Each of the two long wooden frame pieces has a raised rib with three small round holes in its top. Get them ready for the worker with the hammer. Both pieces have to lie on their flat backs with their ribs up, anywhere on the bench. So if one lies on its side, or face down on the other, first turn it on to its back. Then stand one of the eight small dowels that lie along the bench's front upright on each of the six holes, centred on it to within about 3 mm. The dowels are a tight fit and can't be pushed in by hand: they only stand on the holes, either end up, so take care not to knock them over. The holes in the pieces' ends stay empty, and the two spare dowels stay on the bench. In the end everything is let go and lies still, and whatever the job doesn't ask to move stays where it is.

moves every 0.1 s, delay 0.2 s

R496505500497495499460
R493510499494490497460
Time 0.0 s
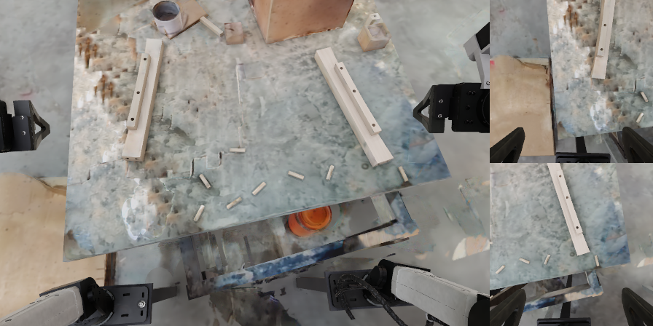C569 R587605316498589546600502502094 L414608306498590543600499507094

R484522499490484495463
R476532497488481494482
R480529495489484495491
R481529496490485494500
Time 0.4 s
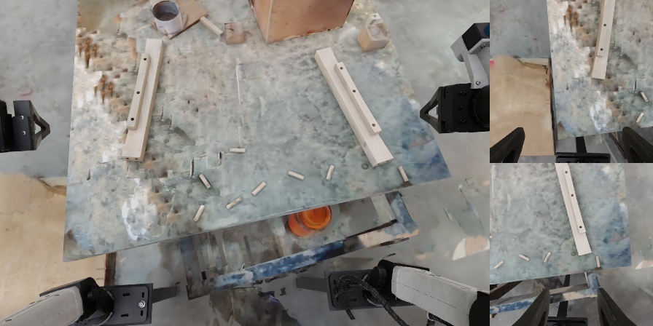C569 R584609316495590542599500511042 L414608306498590543600499507094

R481529498491485493500
R480529499492485493500
R479530501492485492500
R479531503493485492500
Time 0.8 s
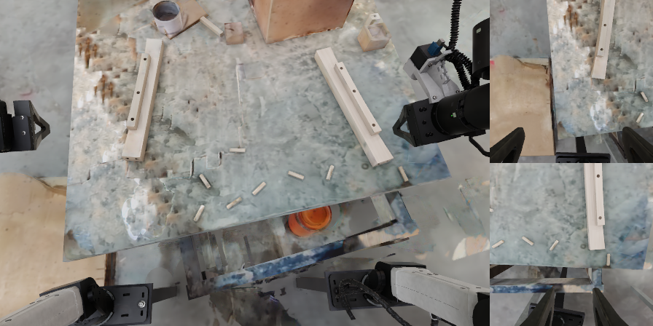C569 R575618314492595531596499528038 L414608306498590543600499507094

R480528503494486492500
R480530502494485492500
R479531502494484492500
R481529502495485492500
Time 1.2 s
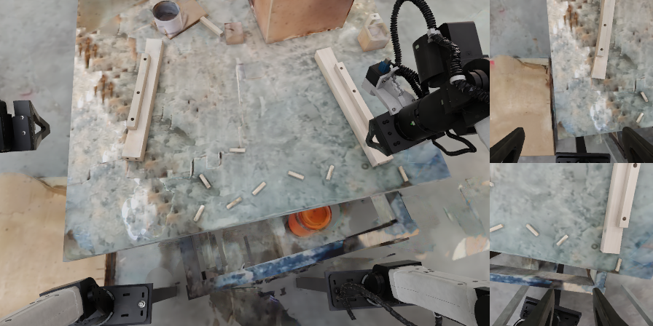C569 R568627313493597522591497541038 L414608306498590543600499507094

R480530502494485492500
R478531502494484492500
R480529501495485492500
R479531501494485491500
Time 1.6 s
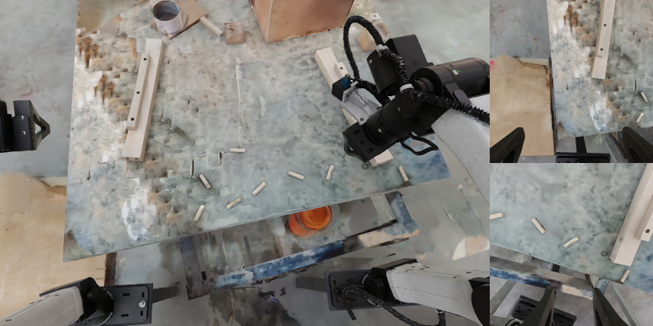C569 R559637313496599514582495557038 L414608306498590543600499507094

R479532501494484491500
R481530501495485492500
R481532499494484491500
R480532499494484490500
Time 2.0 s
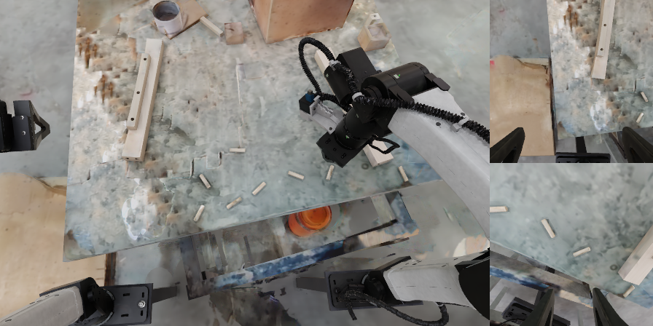C569 R551646313501600507572495569038 L414608306498590543600499507094

R481529499494485491500
R482530499494484491500
R486526500496485492500
R487524500496485492500
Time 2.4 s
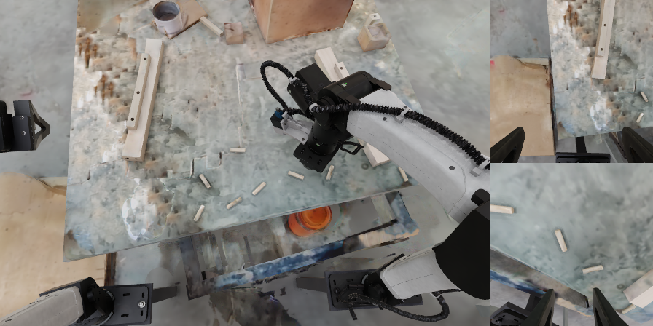C569 R543656313506600501560495580038 L414608306498590543600499507094

R491518501497488493500
R495516501497490493500
R498513502498491494500
R499512502498492495500
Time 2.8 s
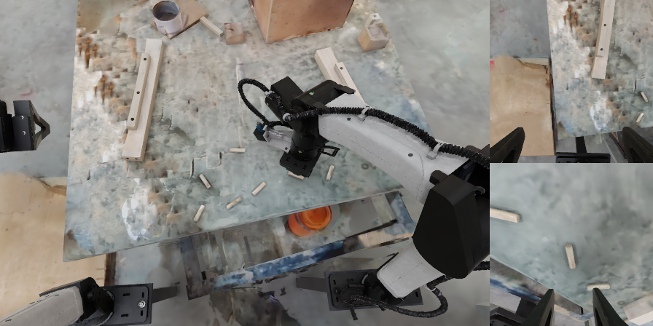C569 R538664312512599498549496587038 L414608306498590543600499507094

R499510501499493495500
R500510501498493495500
R501510499498493495500
R502511499497494495500
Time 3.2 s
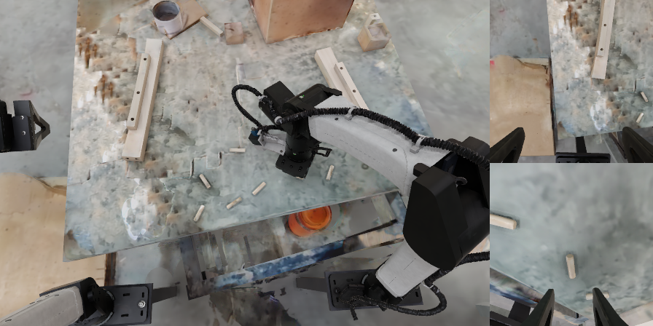C569 R537667313514599498544496590038 L414608306498590543600499507094

R502511498498494495500
R503508497498495495500
R503506496498496495500
R505505496497497495500
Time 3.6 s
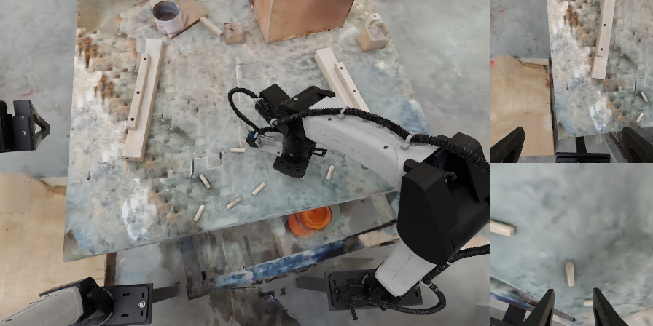C569 R536669313515599498541496591038 L414608306498590543600499507094

R506505495497497495500
R506505495497497495500
R506504496497497495500
R505503495497498496500
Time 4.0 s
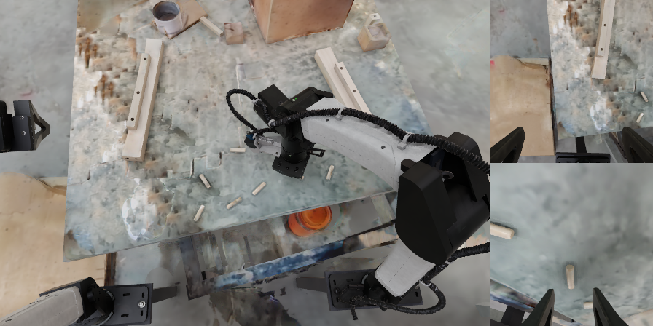C569 R535670314515599499540495592038 L414608306498590543600499507094

R504501495498498497500
R503499496498499498500
R503499496
R503499496
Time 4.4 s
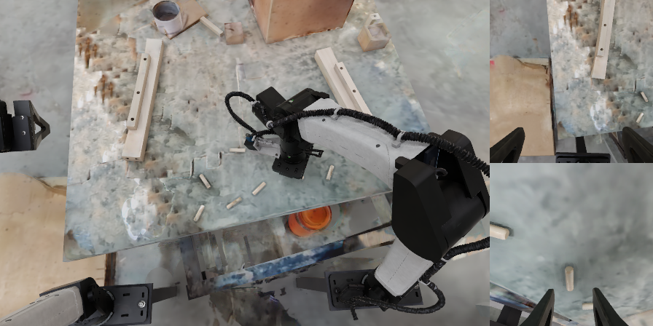C569 R536671314518598498538495592038 L414608306498590543600499507094

R502499497
R501499499
hold
hold
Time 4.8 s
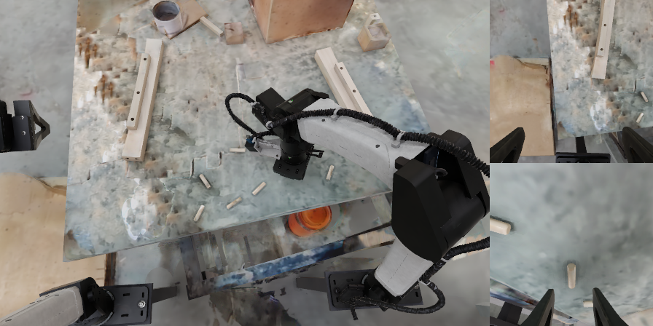C569 R537671313519598497537496593038 L414608306498590543600499507094

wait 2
R500505501499500499500
R500509501498500498500
R500509501498500497500
R500508502
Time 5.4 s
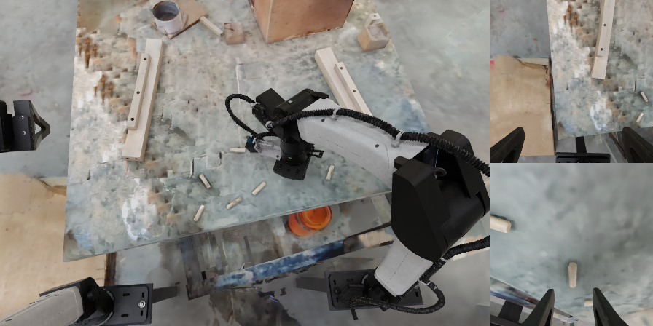C569 R537672312520598496537497593038 L414608306498590543600499507094

R499506503499500499500
R498506503499500499500
R498508503499500498500
R498508502499500498500
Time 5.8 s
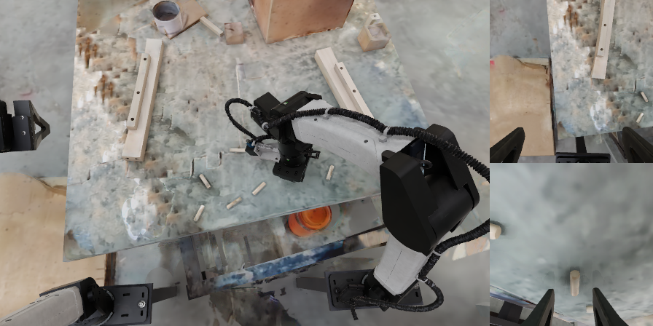C569 R537675312523597493537498593038 L414608306498590543600499507094

R498506502
R498502503
R497500503
R497499503
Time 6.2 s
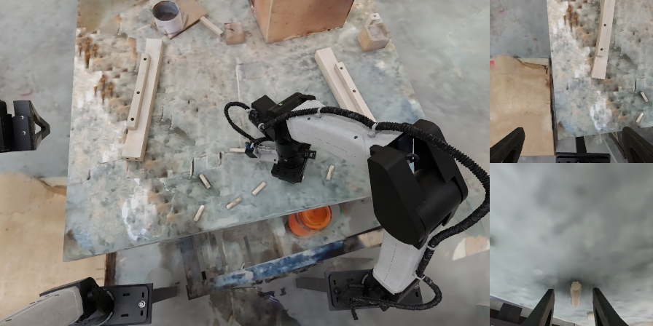C569 R538678311525596490537500593038 L414608306498590543600499507094

R497499503
R497499503
R498499503
R498500502
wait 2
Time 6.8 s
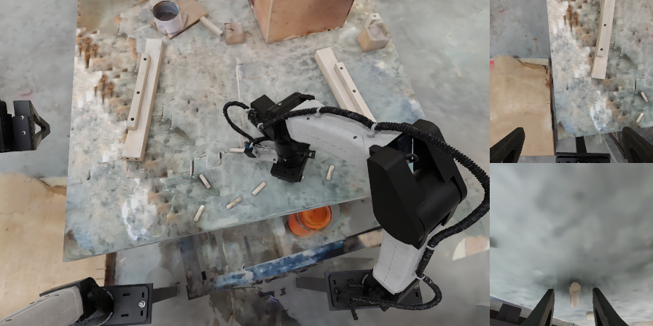C569 R537678312525596491537499593038 L414608306498590543600499507094

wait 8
R500500501500501500469
R499500501500500501469
R500500501500500500486
hold
hold
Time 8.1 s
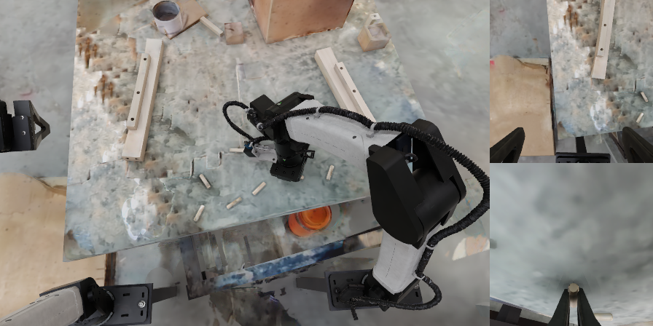C569 R537678312525596491537499593008 L414608306498590543600499507094

hold
R500491500
R501482499
R503466502503503503500
R507452502506507506500
R512439510510511510500
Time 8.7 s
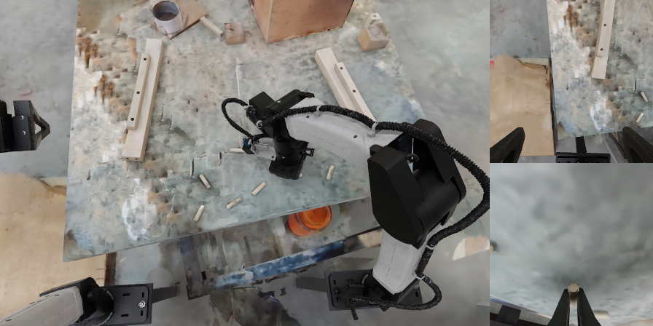C569 R536676314524597493537498593008 L414608306498590543600499507094

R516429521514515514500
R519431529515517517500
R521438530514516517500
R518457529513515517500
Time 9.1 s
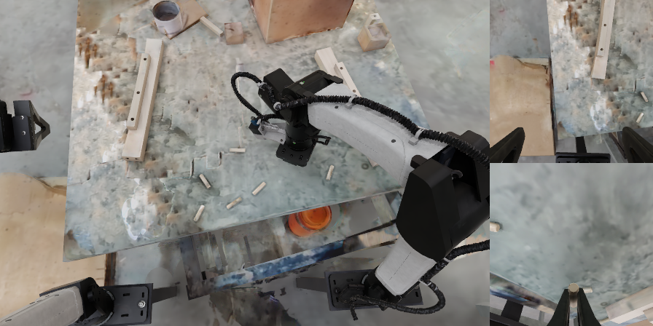C569 R538661321515599503546490588008 L414608306498590543600499507094

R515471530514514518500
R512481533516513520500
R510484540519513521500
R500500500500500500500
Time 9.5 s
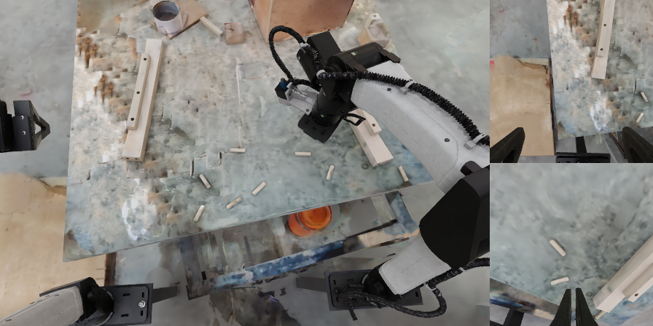C569 R547651331505599514562486577005 L414608306498590543600499507094

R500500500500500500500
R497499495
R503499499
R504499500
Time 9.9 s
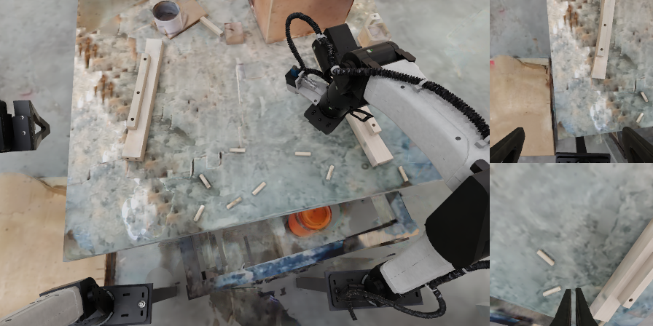C569 R548650336500598520567485573005 L414608306498590543600499507094

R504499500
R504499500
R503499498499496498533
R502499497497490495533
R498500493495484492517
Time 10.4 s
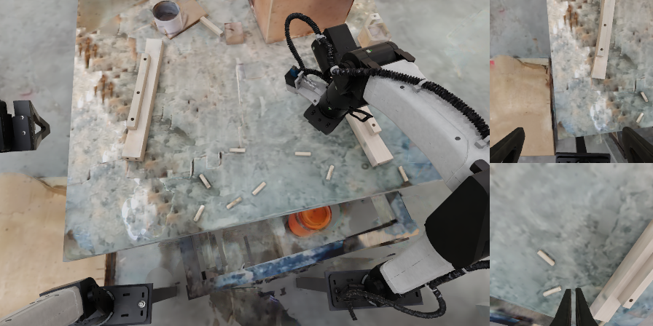C569 R548650336500598520567485573013 L414608306498590543600499507094

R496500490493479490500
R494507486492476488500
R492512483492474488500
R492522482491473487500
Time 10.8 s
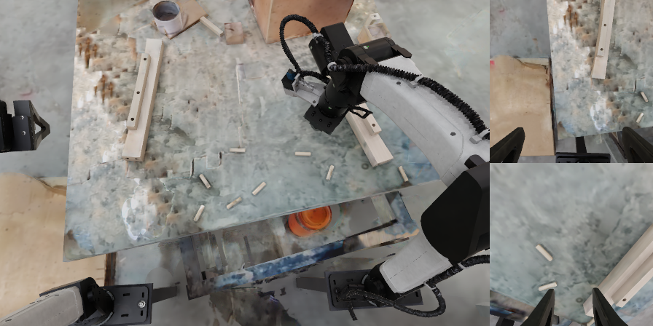C569 R548651335504599516558485580037 L414608306498590543600499507094

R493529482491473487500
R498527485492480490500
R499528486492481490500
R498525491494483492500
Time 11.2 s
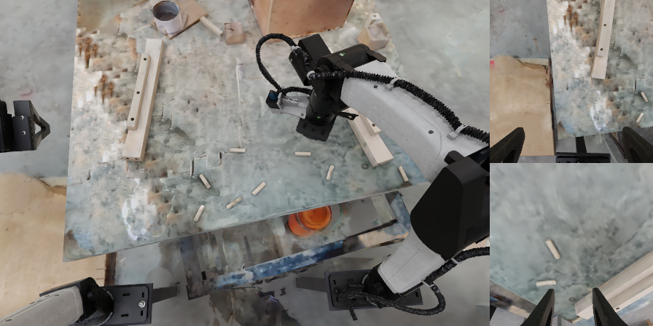C569 R545656331511599511536486592037 L414608306498590543600499507094

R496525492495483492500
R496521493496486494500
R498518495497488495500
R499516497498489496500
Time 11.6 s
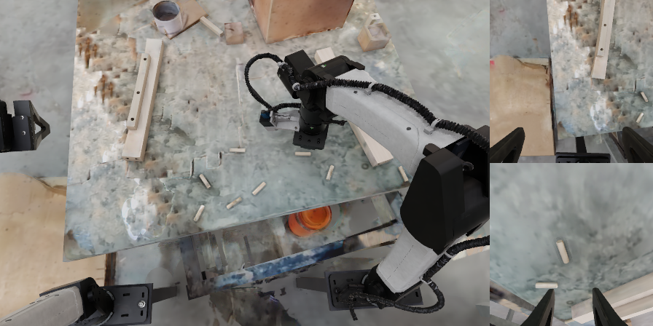C569 R545662328516598507524490597037 L414608306498590543600499507094

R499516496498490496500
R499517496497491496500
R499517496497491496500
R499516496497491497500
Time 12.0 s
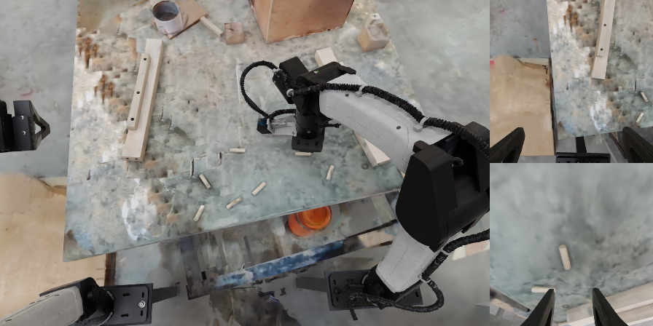C569 R544665328519598506515491598037 L414608306498590543600499507094

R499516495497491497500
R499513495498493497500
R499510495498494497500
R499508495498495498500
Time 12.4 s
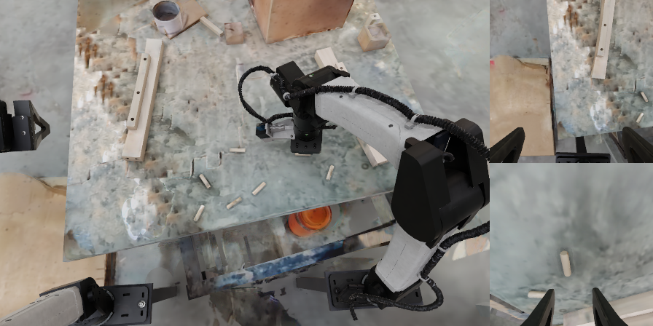C569 R544668328520598506510492599037 L414608306498590543600499507094

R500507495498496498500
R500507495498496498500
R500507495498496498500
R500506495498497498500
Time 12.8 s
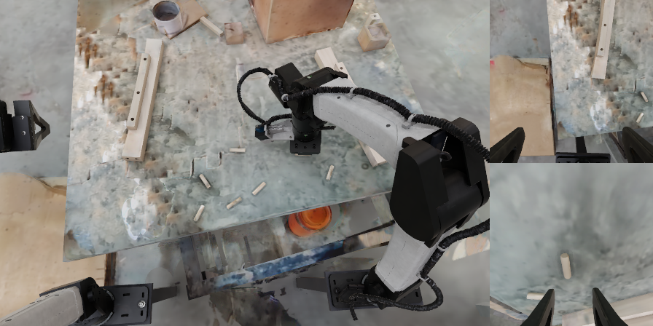C569 R544669328521598506509492599037 L414608306498590543600499507094

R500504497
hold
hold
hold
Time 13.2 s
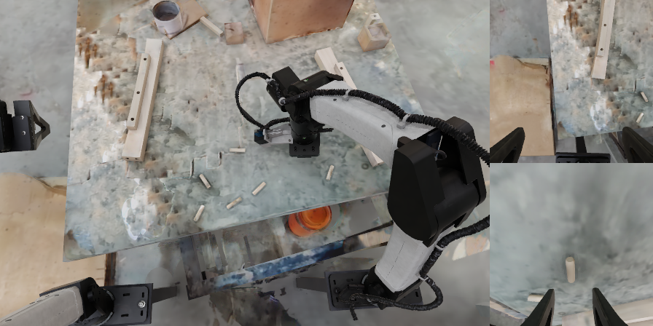C569 R544671327522597505506494600037 L414608306498590543600499507094

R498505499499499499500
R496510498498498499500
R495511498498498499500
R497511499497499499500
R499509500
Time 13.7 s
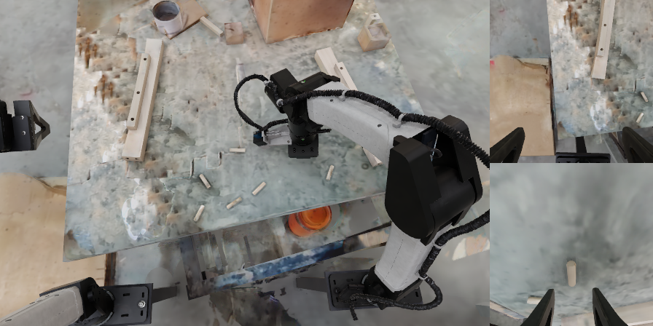C569 R543672326523597504504495600037 L414608306498590543600499507094

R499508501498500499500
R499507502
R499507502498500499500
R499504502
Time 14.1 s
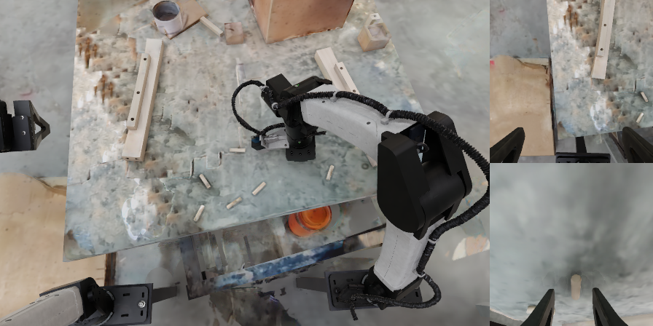C569 R543676326525597501503498600037 L414608306498590543600499507094

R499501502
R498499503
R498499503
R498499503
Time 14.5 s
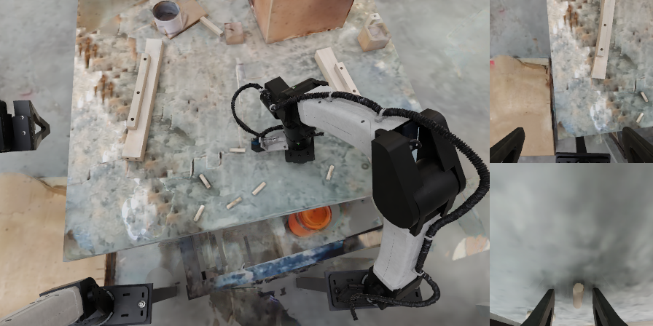C569 R543678325526597500503500600037 L414608306498590543600499507094

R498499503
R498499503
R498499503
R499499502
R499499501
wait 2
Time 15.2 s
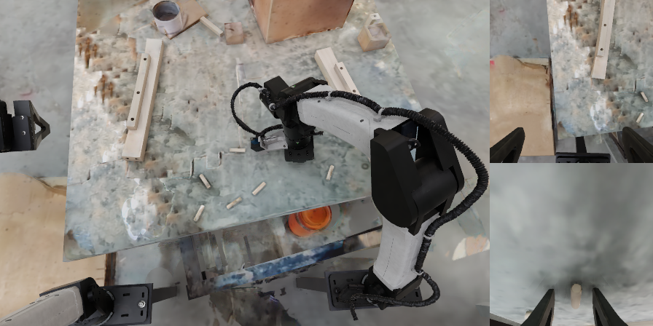C569 R543678326526597500503500600037 L414608306498590543600499507094

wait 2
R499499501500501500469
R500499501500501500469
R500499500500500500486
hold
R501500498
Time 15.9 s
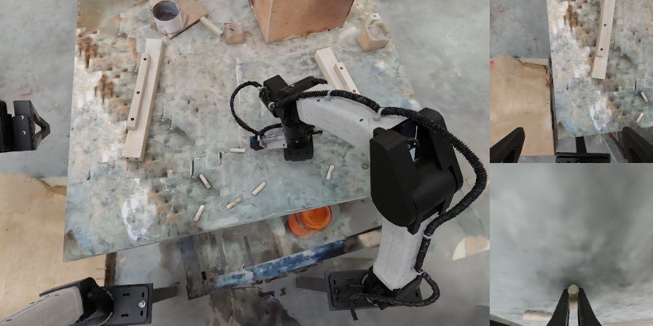C569 R543678326526597500503499600009 L414608306498590543600499507094

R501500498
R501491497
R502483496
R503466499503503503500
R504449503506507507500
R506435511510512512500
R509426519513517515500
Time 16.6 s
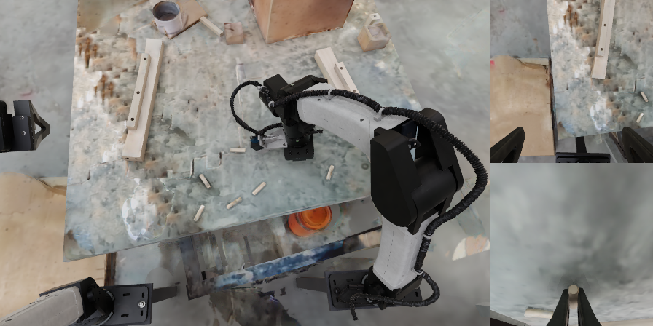C569 R543676326526597500503499600009 L414608306498590543600499507094

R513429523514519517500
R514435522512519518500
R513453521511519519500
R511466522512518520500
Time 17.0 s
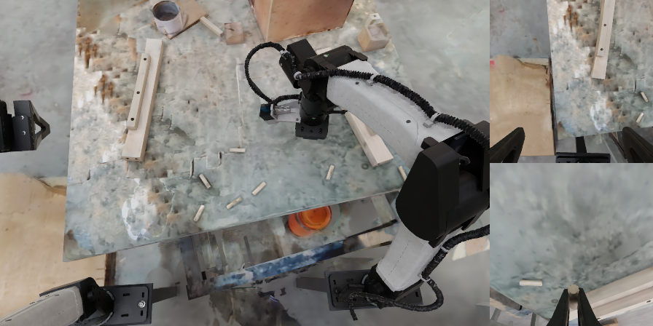C569 R546658335515598511518486597009 L414608306498590543600499507094

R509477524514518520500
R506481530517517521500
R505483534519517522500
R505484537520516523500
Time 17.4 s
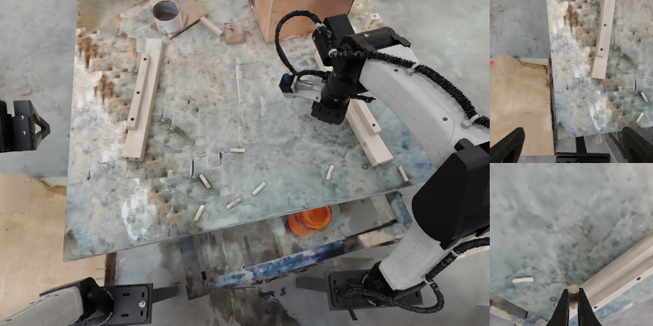C569 R552651342504598517538483591009 L414608306498590543600499507094

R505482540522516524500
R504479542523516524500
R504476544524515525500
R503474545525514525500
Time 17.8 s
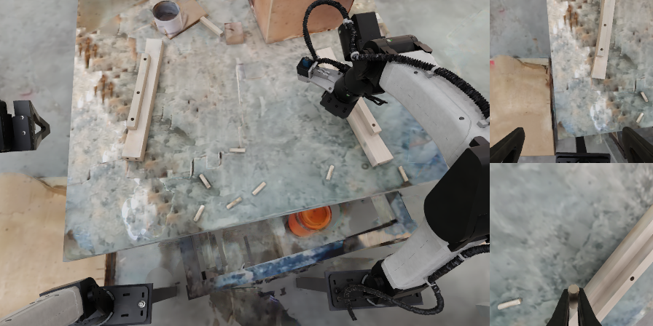C569 R557653350493596528556480581009 L414608306498590543600499507094

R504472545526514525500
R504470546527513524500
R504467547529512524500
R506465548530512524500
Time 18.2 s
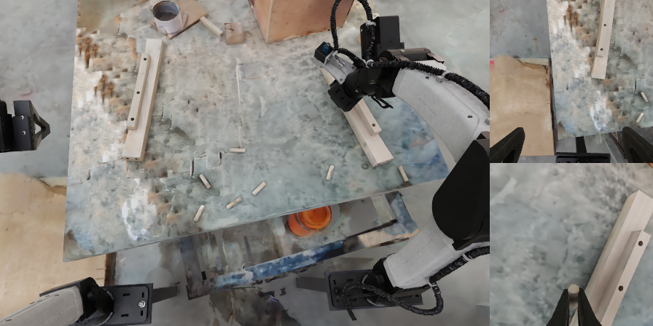C569 R560654358483590541570481569009 L414608306498590543600499507094

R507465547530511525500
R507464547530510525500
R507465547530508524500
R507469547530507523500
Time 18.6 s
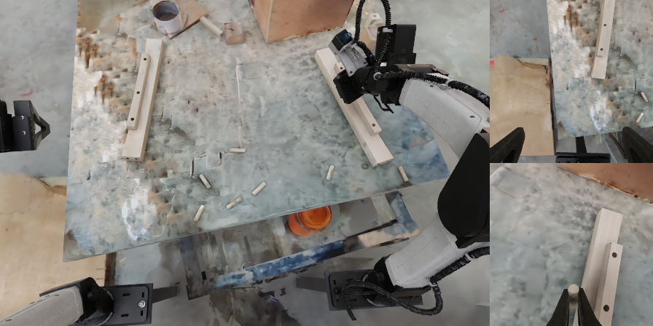C569 R565653370475575561584485553009 L414608306498590543600499507094

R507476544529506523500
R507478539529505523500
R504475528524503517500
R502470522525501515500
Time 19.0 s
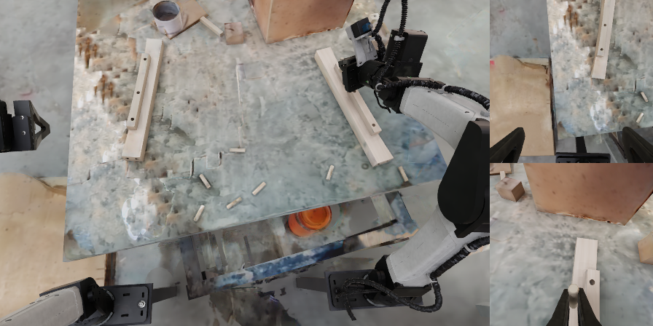C569 R568652381470555577591492541009 L414608306498590543600499507094

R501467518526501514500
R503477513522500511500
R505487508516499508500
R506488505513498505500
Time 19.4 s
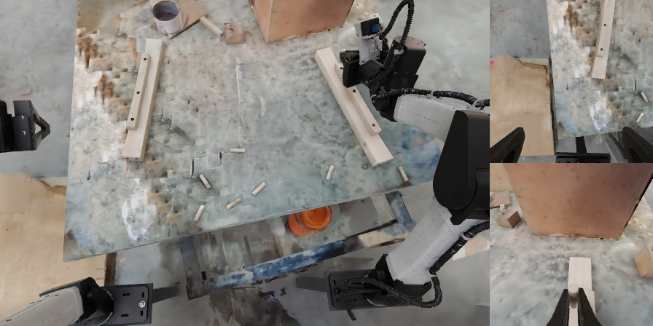C569 R569651387467539586593499536009 L414608306498590543600499507094

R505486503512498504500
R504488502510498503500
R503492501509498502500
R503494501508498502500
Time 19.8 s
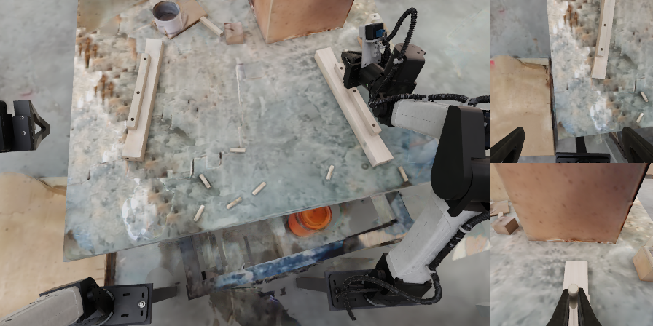C569 R571652388467533588594501535009 L414608306498590543600499507094

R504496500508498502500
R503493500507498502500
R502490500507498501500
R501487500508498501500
